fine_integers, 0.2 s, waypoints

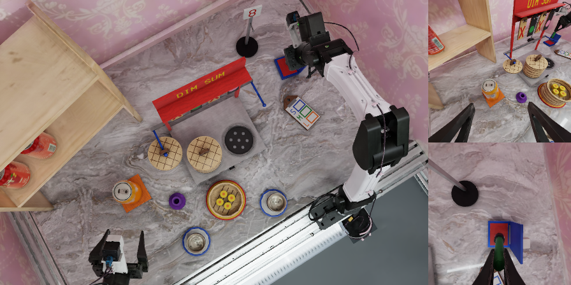R 456 -399 117, 41 -9 -91, -18 -98 2, 14. L 239 254 258, 75 -48 -46, -55 -83 -4, 78. Camera 186 39 1144, 15 -9 -98, -51 -86 0
45641,-39933,11731,29987,-2634,6637,1419,23879,25393,25816,23604,-7428,14579,7769

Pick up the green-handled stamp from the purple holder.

45713,-39700,11748,30120,-2746,6747,24,23640,25573,24358,23925,-7133,13927,7856
